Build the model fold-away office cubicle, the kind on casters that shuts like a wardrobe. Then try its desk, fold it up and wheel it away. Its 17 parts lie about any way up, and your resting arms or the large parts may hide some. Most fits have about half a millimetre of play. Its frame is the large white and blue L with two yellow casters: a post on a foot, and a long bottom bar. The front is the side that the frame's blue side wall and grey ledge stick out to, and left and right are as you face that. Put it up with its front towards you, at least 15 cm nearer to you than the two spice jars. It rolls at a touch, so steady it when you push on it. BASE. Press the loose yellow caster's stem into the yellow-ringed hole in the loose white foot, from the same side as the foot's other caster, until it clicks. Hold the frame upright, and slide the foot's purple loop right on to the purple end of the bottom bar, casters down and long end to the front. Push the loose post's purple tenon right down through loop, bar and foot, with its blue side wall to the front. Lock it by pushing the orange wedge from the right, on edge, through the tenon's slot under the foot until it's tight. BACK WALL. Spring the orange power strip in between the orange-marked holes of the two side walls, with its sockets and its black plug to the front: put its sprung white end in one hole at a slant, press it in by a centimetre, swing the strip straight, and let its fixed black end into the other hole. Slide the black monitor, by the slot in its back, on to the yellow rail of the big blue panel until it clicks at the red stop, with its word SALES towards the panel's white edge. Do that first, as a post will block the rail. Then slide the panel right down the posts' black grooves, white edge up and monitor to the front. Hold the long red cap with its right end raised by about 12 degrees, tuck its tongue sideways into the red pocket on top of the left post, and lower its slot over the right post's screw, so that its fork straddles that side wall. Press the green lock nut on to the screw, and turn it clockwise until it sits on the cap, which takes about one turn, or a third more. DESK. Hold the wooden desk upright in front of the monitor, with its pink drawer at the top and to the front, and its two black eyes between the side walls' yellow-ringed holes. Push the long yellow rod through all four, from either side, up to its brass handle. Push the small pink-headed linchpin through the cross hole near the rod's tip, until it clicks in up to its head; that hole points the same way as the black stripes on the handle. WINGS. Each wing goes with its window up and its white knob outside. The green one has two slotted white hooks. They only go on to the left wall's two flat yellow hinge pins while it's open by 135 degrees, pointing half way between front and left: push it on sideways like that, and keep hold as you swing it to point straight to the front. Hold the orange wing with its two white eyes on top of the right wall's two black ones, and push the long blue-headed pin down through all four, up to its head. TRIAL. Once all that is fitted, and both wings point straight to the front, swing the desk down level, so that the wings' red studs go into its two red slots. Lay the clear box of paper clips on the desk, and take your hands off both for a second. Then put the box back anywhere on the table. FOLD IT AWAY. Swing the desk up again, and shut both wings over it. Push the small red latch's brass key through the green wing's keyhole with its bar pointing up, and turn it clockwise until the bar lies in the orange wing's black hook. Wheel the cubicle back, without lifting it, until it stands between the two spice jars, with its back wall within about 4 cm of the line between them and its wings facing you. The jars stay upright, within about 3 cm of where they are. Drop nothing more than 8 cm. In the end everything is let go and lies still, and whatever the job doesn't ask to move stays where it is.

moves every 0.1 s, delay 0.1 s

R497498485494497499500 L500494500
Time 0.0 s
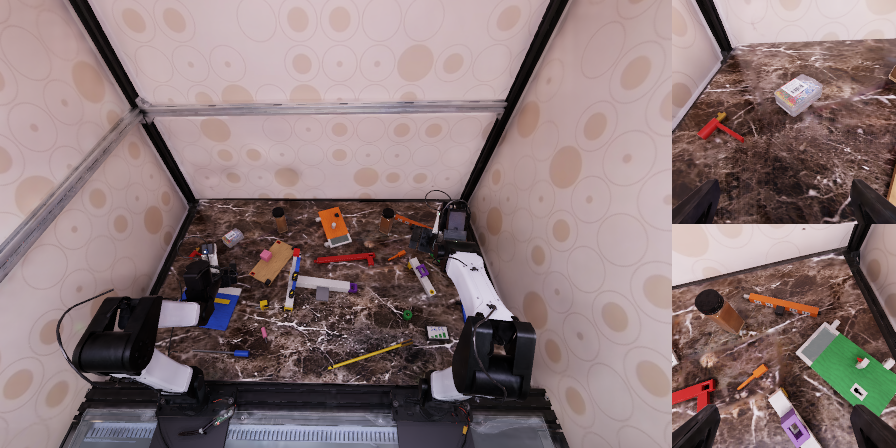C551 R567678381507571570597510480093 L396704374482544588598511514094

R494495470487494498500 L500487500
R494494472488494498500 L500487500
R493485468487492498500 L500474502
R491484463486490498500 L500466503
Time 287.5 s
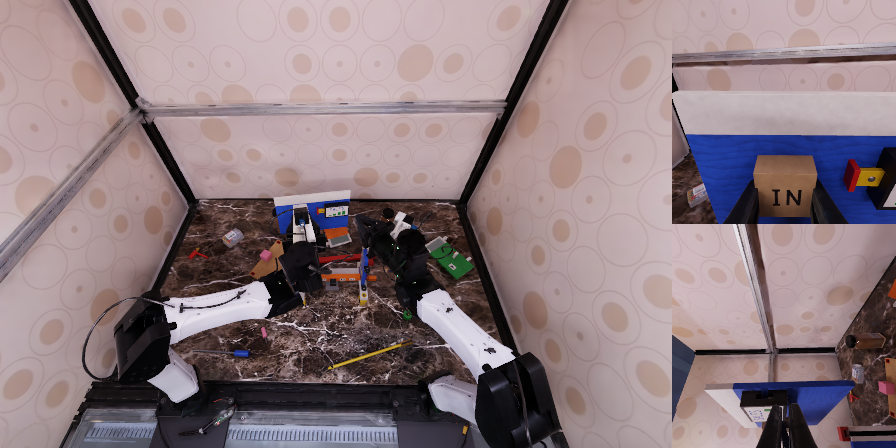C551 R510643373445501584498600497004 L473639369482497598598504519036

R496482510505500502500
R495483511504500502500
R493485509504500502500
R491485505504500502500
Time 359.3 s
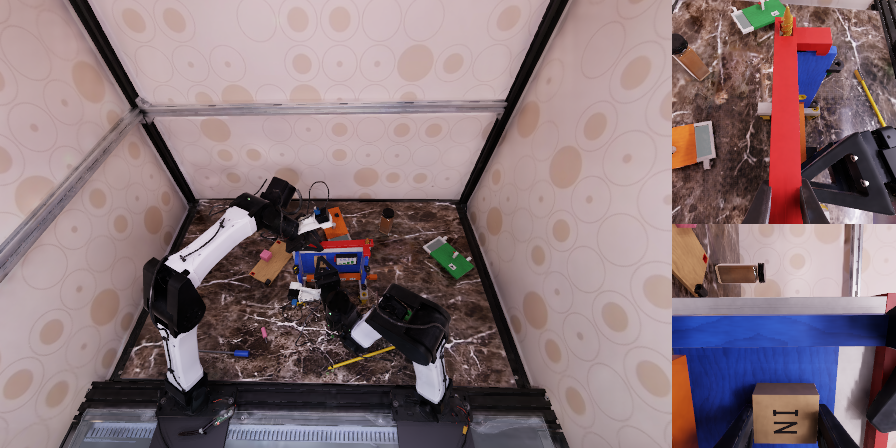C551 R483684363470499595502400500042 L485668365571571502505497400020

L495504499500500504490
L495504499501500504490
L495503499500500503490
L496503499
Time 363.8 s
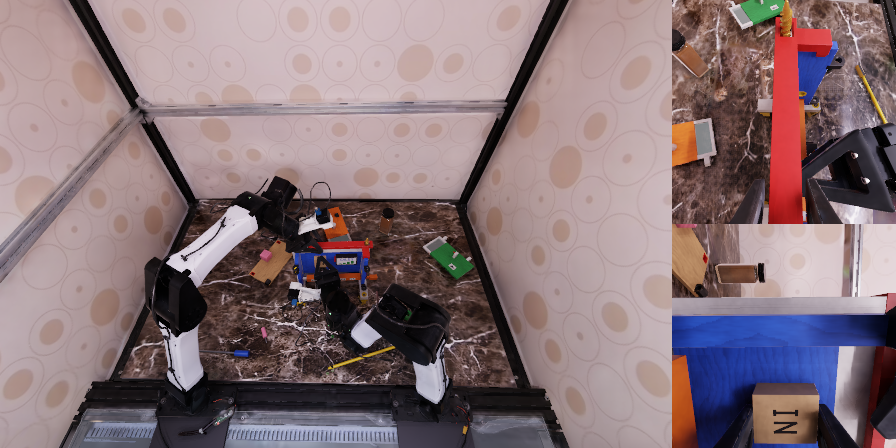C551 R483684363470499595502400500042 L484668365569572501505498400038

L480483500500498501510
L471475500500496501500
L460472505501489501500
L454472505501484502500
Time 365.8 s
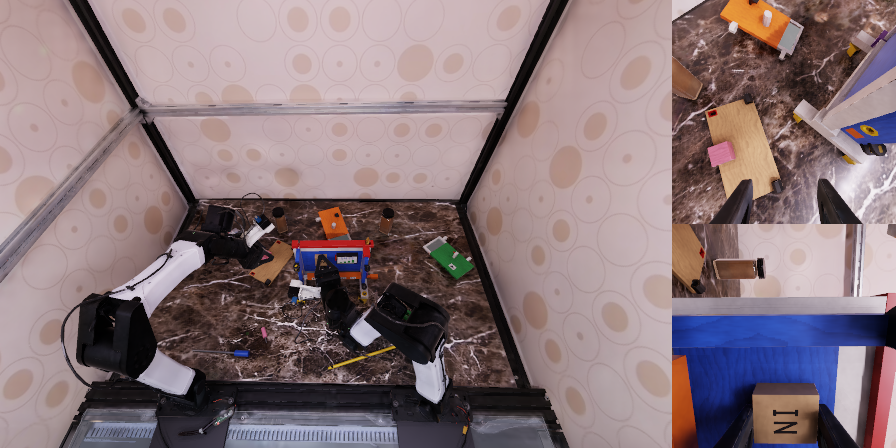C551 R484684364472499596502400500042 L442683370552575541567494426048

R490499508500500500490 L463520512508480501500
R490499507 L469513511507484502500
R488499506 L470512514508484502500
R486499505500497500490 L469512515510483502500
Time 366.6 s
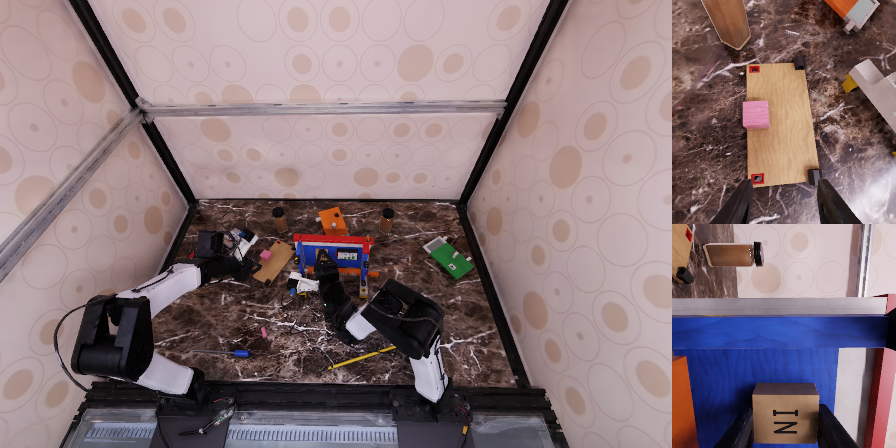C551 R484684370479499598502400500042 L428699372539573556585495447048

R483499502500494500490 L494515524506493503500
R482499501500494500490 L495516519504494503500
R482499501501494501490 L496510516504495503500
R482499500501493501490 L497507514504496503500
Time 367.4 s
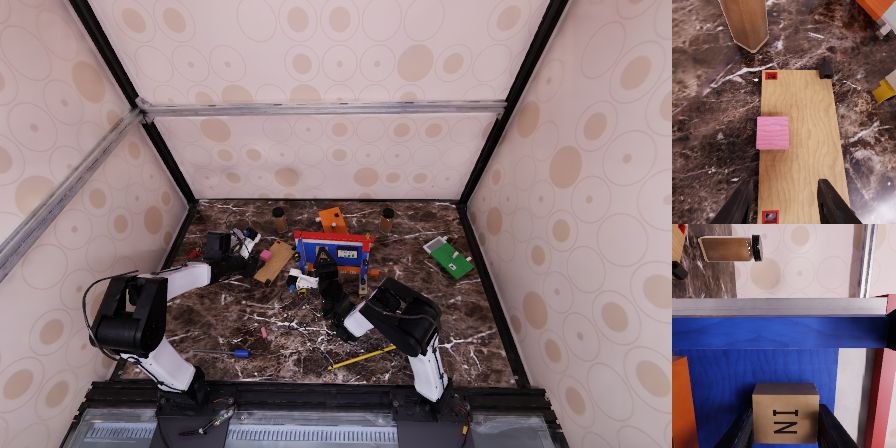C551 R484684372481500598501400500042 L428708379536572559587496451048

R478498503501492501490 L495497507504497503500
R478498502501492501490 L495497506504497503500
R478498501501492501490 L494498505503497503500
R479499499500492500490 L495498504503497503500
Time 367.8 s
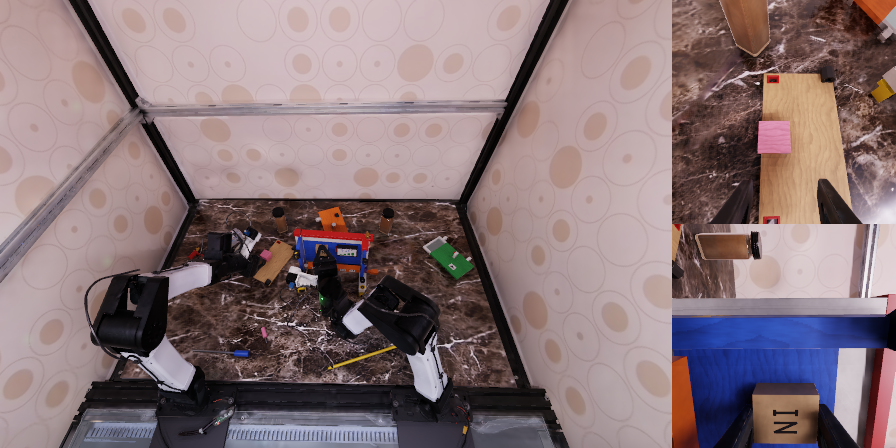C551 R484684374482499598501400500042 L428707380536571561588497452048

R480499498500492501490 L495499503502498502500
R480499497500491501490 L497500501
R480498497501491501490 L498501500
R480498497501491501490 L499501499
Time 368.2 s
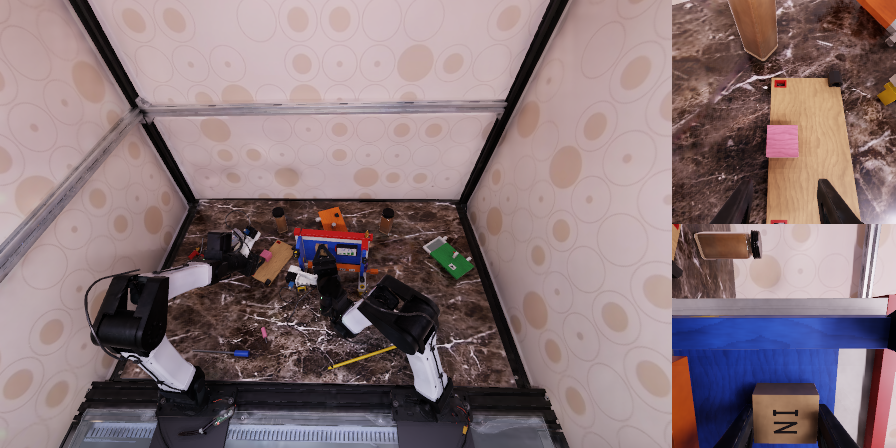C551 R483684374482500598501400500042 L427707381533570563588500453048

R480498496501491501490
R482499496500492500490
R482499496500492501490
R482499496500492501490
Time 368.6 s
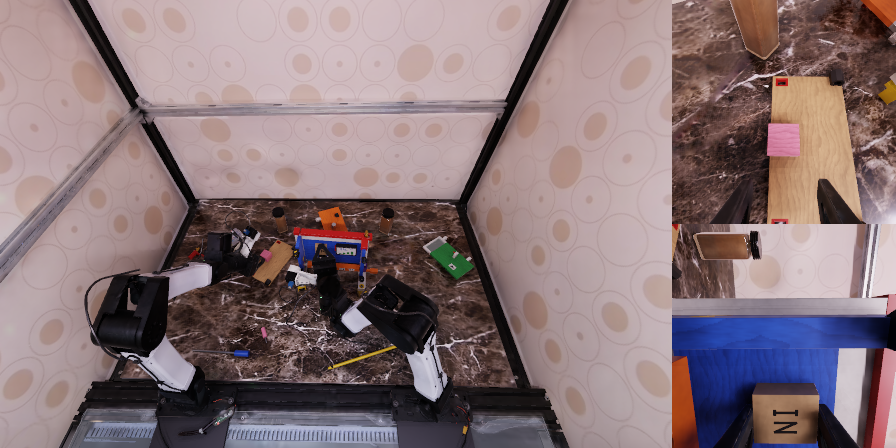C551 R483684374482499598501400500042 L427707381533571563589500454048

R486499496500493501490
R490499497500495501490
R495499498500497501490
R500499498500500501490
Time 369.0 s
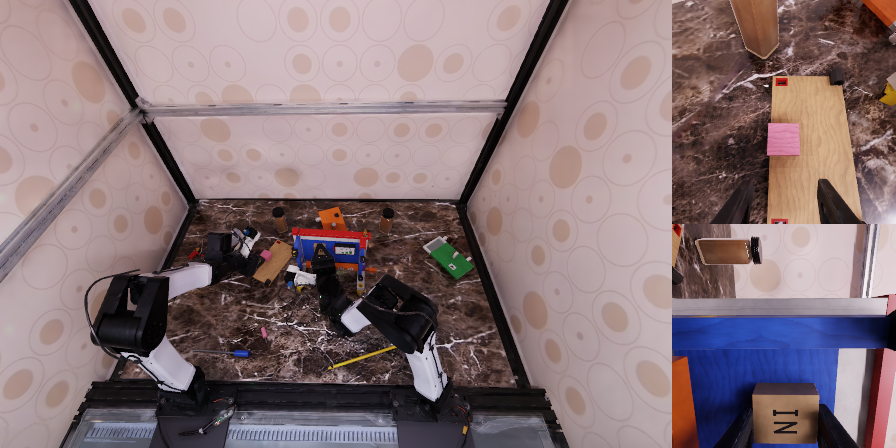C551 R482684374481500598501400500042 L427707381533571563589500454048

R502499499500501501490
R504499500500502501490
R504500499
R504499499
R504500499
R504499499
R504499499
R504499499
R503500499
R503500499
R503500499500501500514
R503500499500501500512
R503500499500501500511
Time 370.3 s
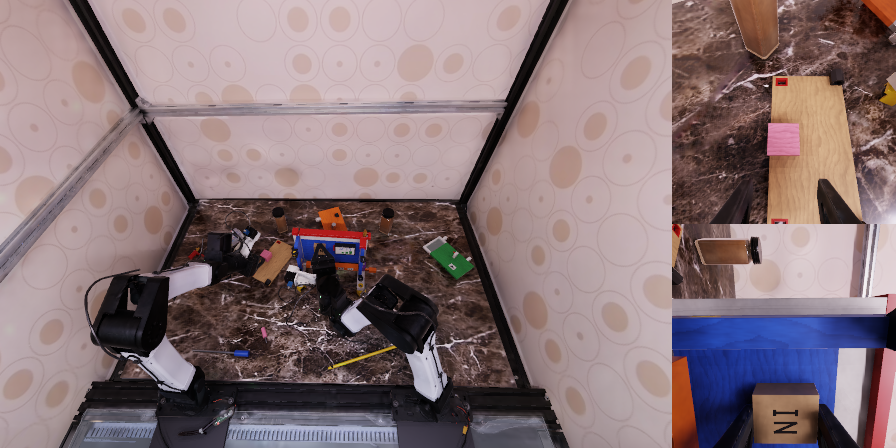C551 R482685374481500598505400501052 L427707381533571563589500454048

R502497500502501496500
R501496500502501495500
R501496500503501495500
R500496500502501495500
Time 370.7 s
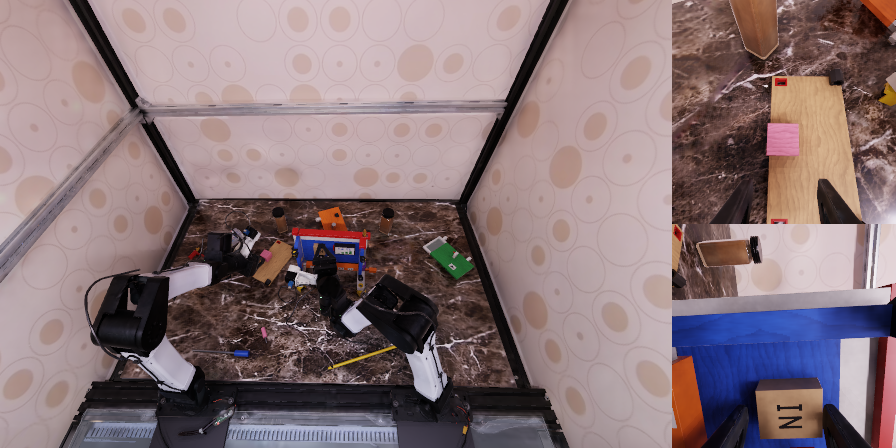C551 R483685374482501598506400502052 L427707381533571563588500453048

R500496500502500496500
R499496500
R499496500
R499496500
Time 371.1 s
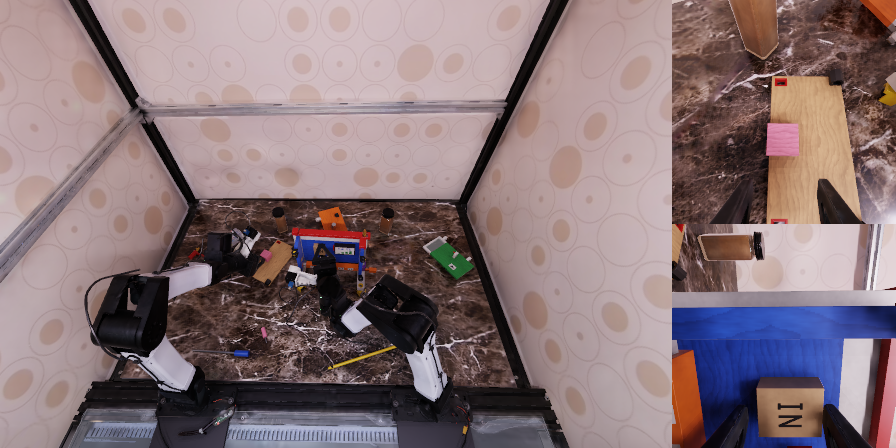C551 R483685374482500598501400501052 L427707381533571562588500453048

R499496500
R499497500
R499497500
R499497500
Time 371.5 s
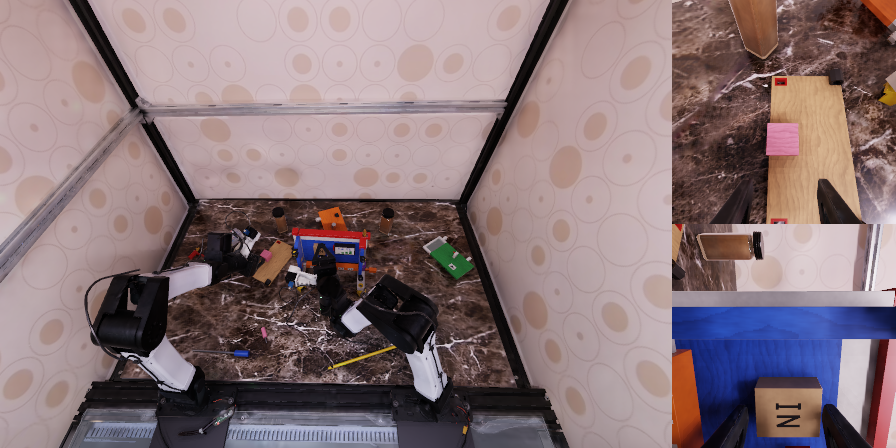C551 R483685374482500598501400500052 L427707381533571562588500453048

R499498500
R499498500
R500498500
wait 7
L503506507
L506513513
L506512513
L508515517
L508510520
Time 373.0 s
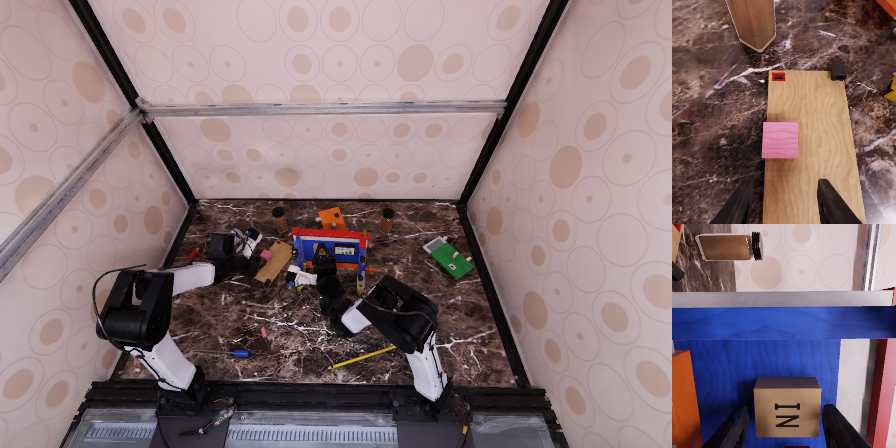C551 R483685374482500598502400500052 L428712381534573560588498453048

L507507522503500500500
L506508520
L505507518
L505507516
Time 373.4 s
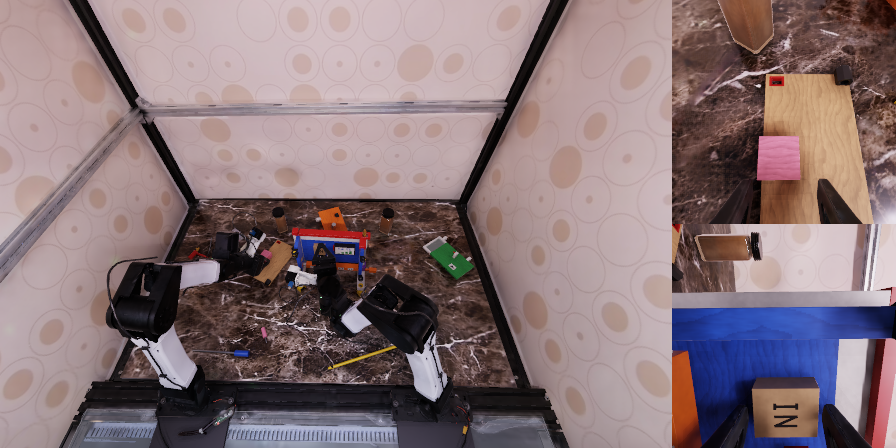C551 R483684374482500598502400500052 L430714385534572560588498452048

L505507515
L504507515
L504507515
L504507515
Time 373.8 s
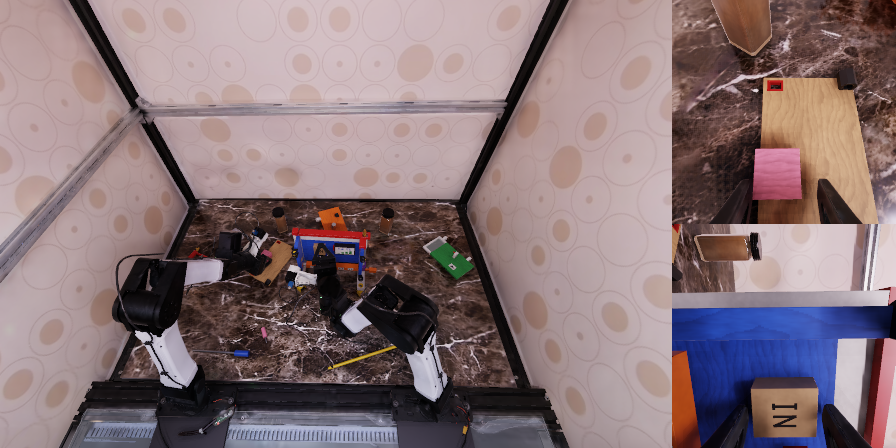C551 R483684374482500598502400500052 L431716387535572560588498452048

L503506513
L502504512
L501503510
L501502510
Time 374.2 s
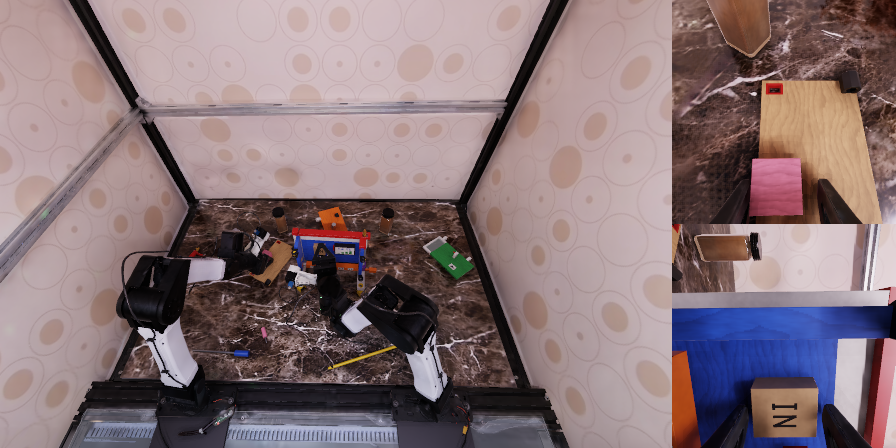C551 R483684374482500598502400500052 L432717388535572560588498452048

L501502509
L501503509
L500502507
L500502504
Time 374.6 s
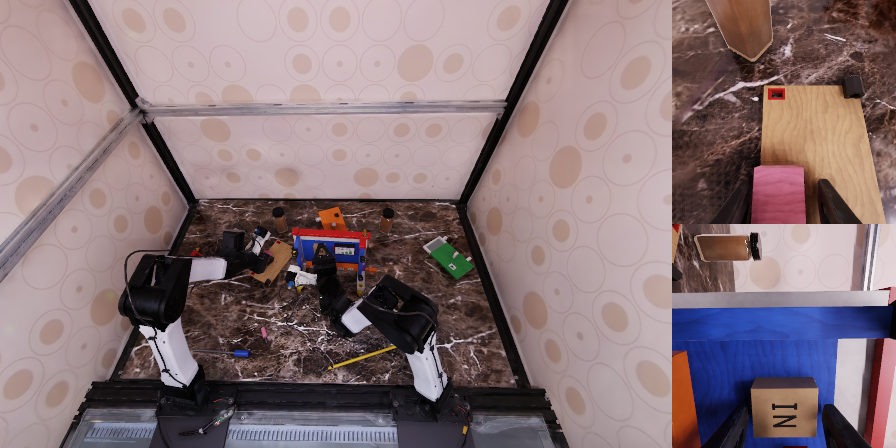C551 R483684374482500598502400500052 L432717390534571561588499453048

L499500502
hold
hold
hold
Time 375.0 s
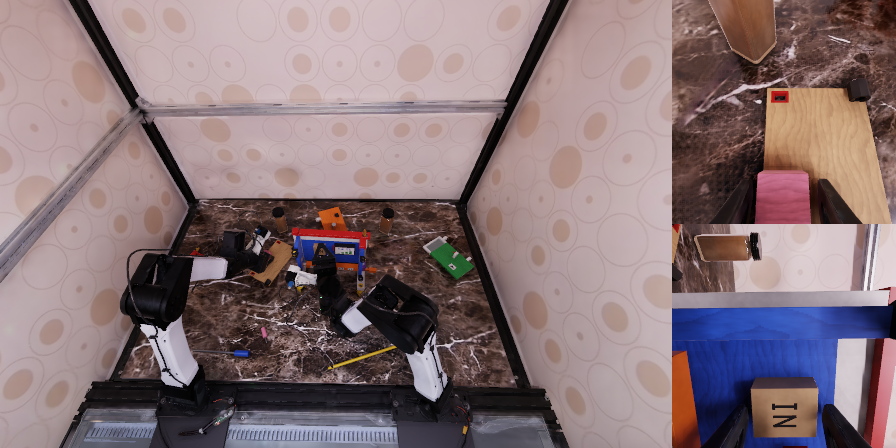C551 R483684374482500598502400500052 L432717390533571562588500453048

L501501500500500500460
L501501500500500500460
L501501499500500500472
L500500499500500500471
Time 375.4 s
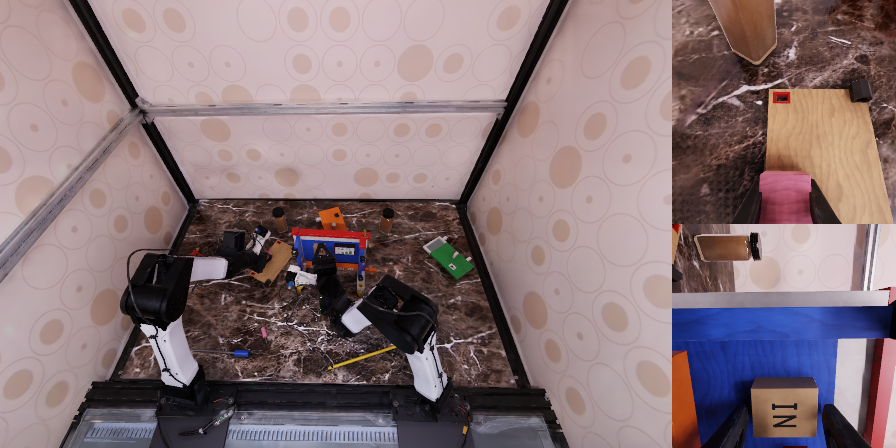C551 R483684374482500598502400500052 L432717390533571562588500453030

L500501499500500500471
L500500499
L500500499
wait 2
L500493499
L500486499
L500478499
L500471499
L500472500
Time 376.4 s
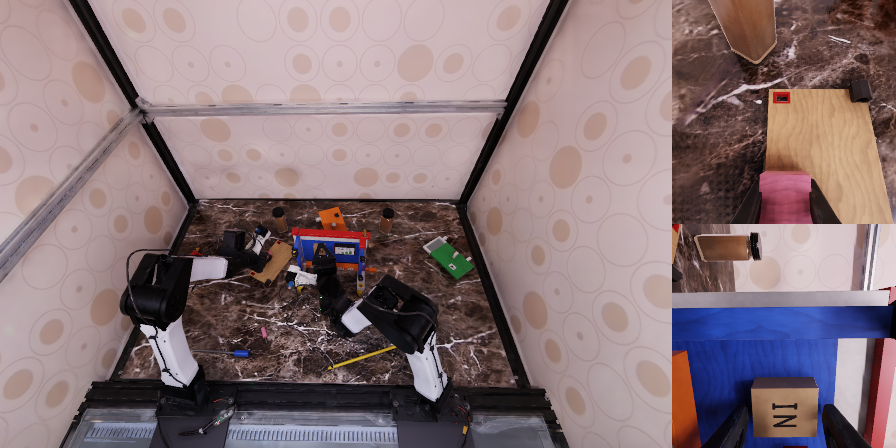C551 R483684374482500598502400500052 L432716390533572561588499453030

L500476502
L500482501
L500486500
L500486501
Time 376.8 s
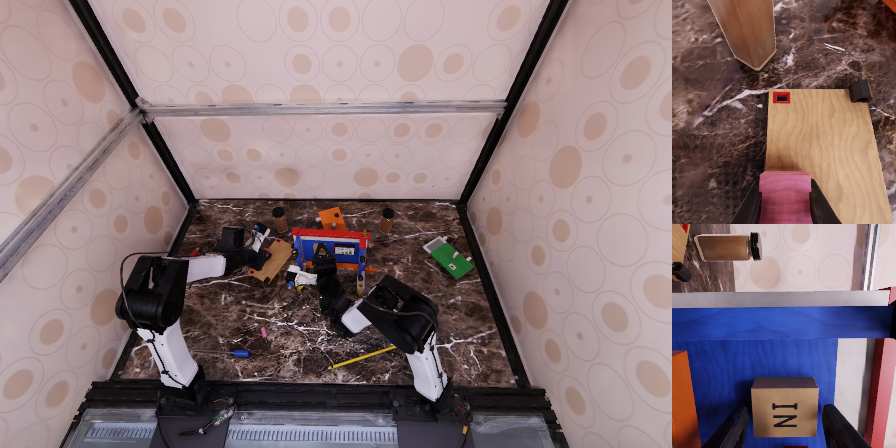C551 R483684374482500598502400500052 L432714390533572561588499453030

L500485502
L500485503
L500488503
L500494502
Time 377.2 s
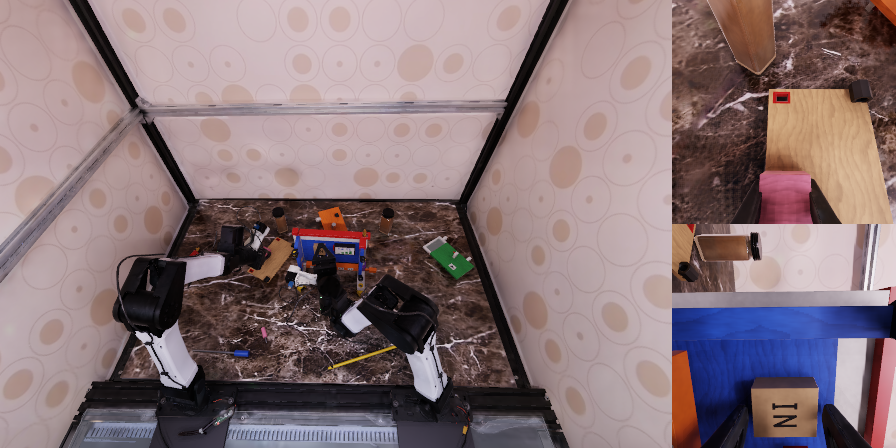C551 R483684374482500598502400500052 L432710390533571562588500453030

hold
L499502499
L499502500
hold
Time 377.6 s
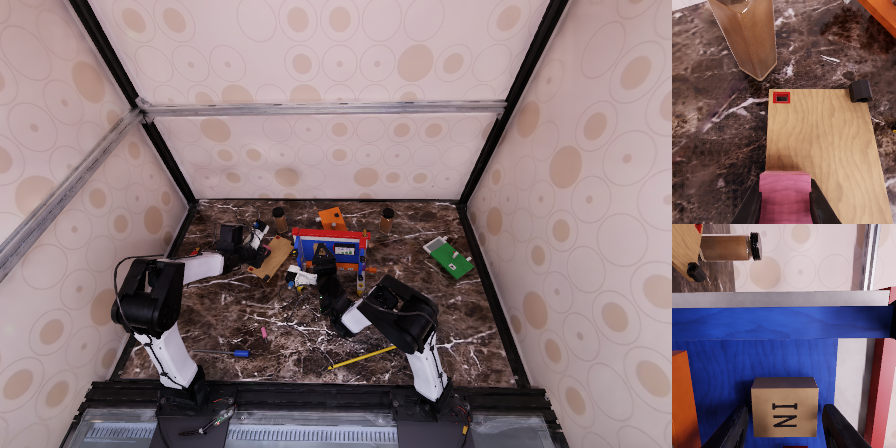C551 R483684374482500598502400500052 L432710390533571562588500453030

hold
R500500495 L500486501
R501500490 L499471501
R502500487 L499463501
R502498482 L499455501
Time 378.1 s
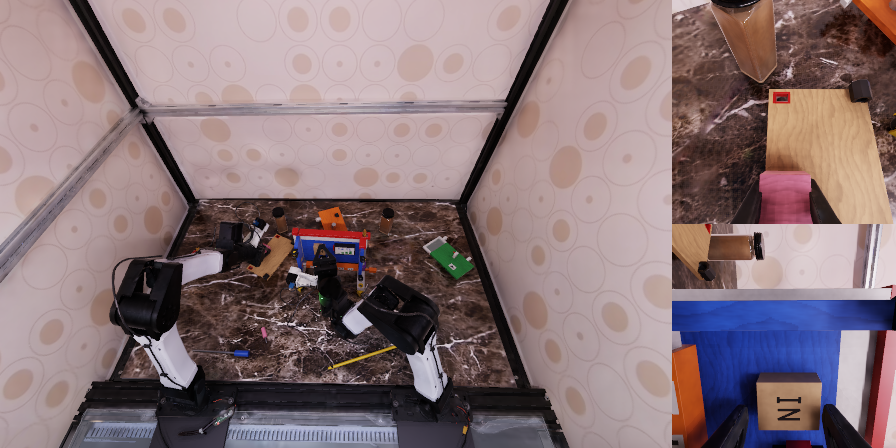C551 R483685372481501598501400501052 L432704391533571563588500453030

R504497478 L499457499
R504497480 L499470496497500500490
R508487484497500499500 L499469494496500500490
R512477489492498497500 L498465494495500501490
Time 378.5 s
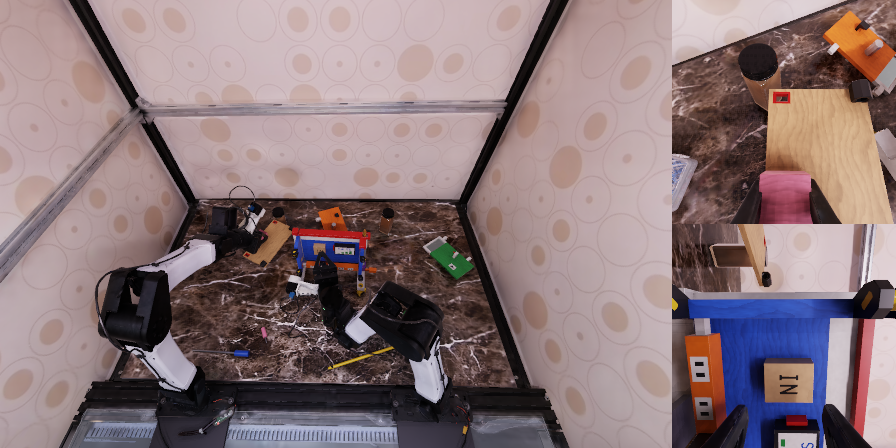C551 R484684366479501598501400501052 L432690393534569564588501453030

R515466497486495494500 L499450494496500501490
R514467506480491491500 L499438494
R515479511474489486500 L501434487500502502490
R514489510470488483500 L504436482500503504490
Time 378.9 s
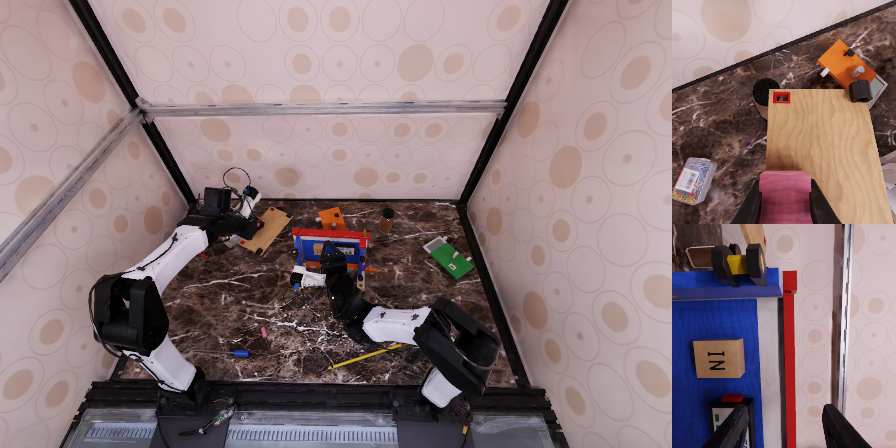C551 R490663366474507596503400508052 L432669394534567566588502453030

R515497503467486481500 L511450474504506508490
R517499498465485481500 L518459470508508512490
R519498496466485482500 L520475469511510514490
R519496492467486484500 L519482474513509515490
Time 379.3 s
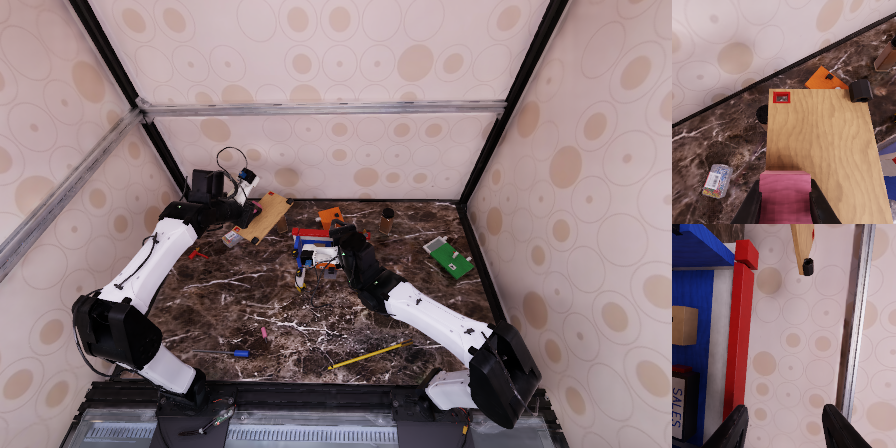C551 R496650371467531589490405530052 L438650386535563570584512447030

R514504489472488486500 L511495484511506513490
R515505488471487487500 L512497488513506513490
R517507489469486486500 L515494489516507514490
R514510491474489488500 L512493493514506511490
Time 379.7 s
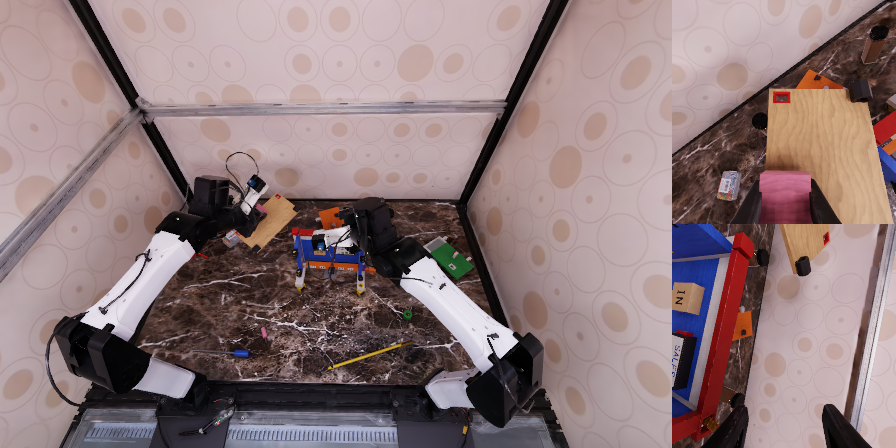C551 R502641371462551577480414547052 L444648379533560573577528442030

R516510488474489493500 L514485492518507511490
R518514485470489495500 L515482491520507512490
R520517490468490501500 L520483486522509514490
R520522490468492506500 L524481484524510514490
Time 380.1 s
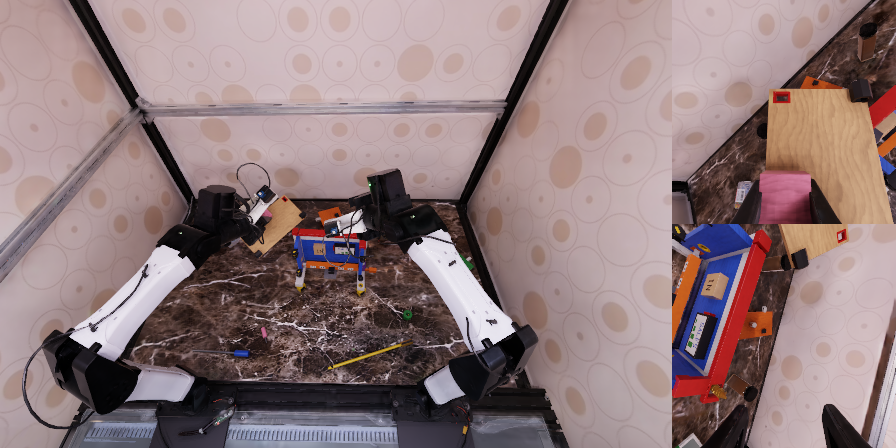C551 R509637373459565564476424561052 L450644373535552578567544440030

R515534485468493510500 L522479485525509514490
R511535485469494513500 L521479486525508515490
R509533489471495516500 L521478487525508515490
R508529492473496518500 L521478487525508515490
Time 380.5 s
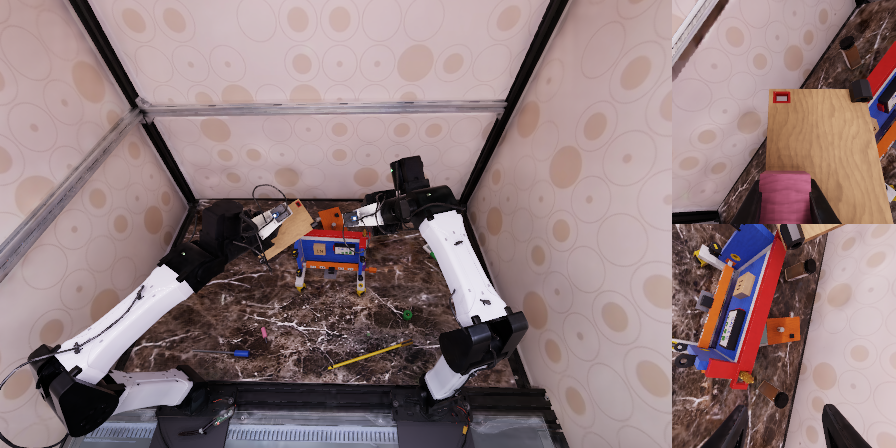C551 R516645372450574545482440578052 L459639365540539583552565444030

R508526493474497520500 L521479486525508514490
R507525493474498520500 L521478485525508514490
R507526493473498521500 L522478484525508514490
R507527493472499521500 L522477484526508514490
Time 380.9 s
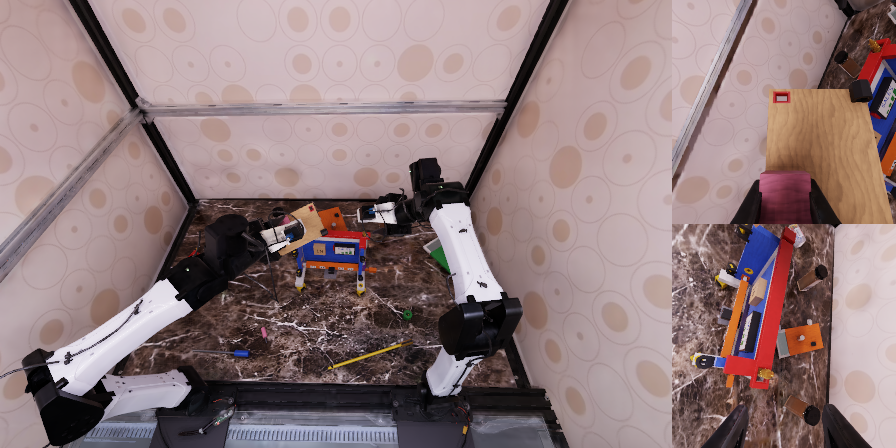C551 R522651373438572532493454588052 L466634358546527584535582454030

R507526493472499522500 L522478483526508514490
R508523493473499522500 L522478483525508513490
R508521493474499523500 L522479482525508513490
R508518494474500523500 L522480482525508513490
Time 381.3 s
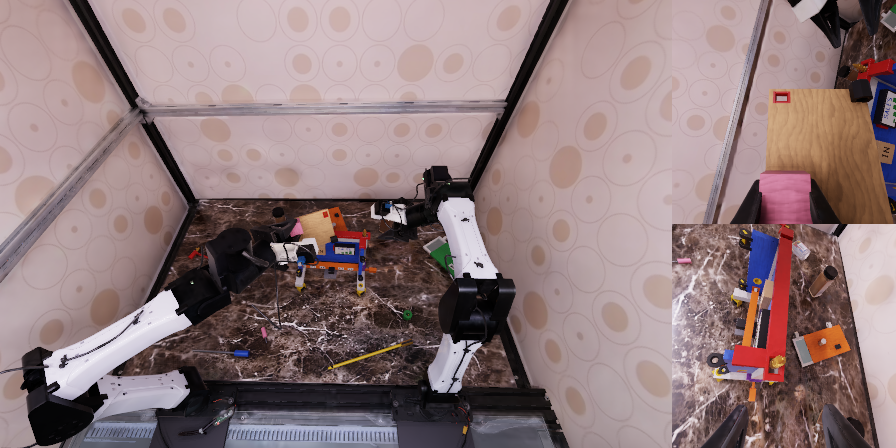C551 R527659375426565519502474596052 L475628351554516583518594471030

R502517494476500523500 L523492482525508513490
R497517495477500522500 L524504482525508513490
R493510493483500517500 L519521488520505509490
R493505492487499512500 L513529494515502505490
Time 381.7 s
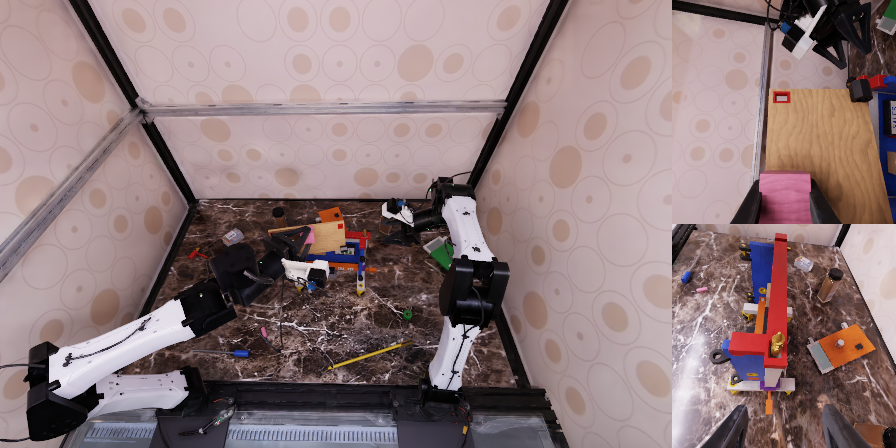C551 R528665376417555511506490599052 L482631344562508578502599489030

R495501491490500508500 L508532500512500501490
R497501492491500507500 L505518501510499499490
R497502492490500506500 L505521502508499497490
R498503492490500506500 L504525502506499497490
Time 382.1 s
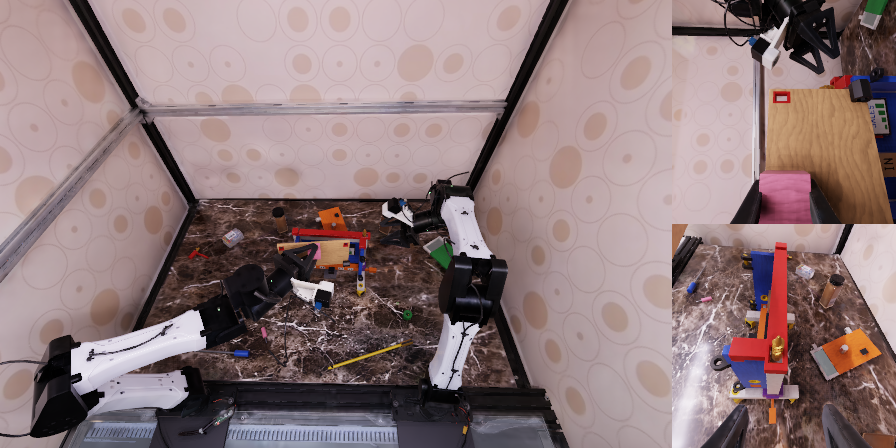C551 R528665376415552510506492599052 L484642343562505578497600496030

R498504493491500504500 L504536503505499497490
R499504495493500503500 L503529502504499498490
R500502496496500501500 L502528502504500497490
R500500497 L501526502504500495490
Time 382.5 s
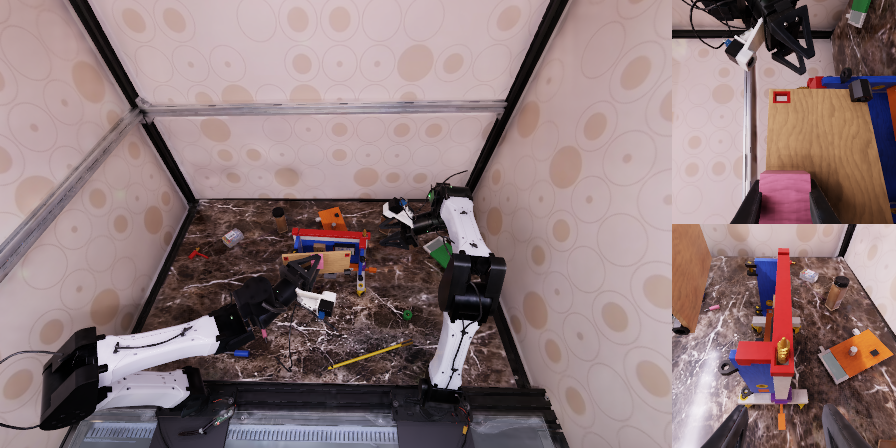C551 R527665374413549506507499600052 L485654344562505578496600497030

L501534502504500495490
L501529502503499497490
L501527503503499496490
L500522505505499494490
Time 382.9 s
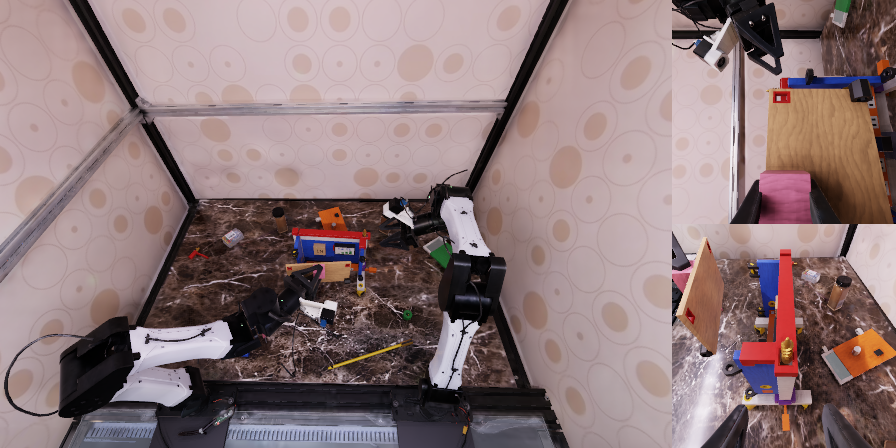C551 R527665374413549506507500600052 L485666344562506578495600496030

L500527505504499495490
L499525503503500496490
L502509508504500495490
L504498513505500494490
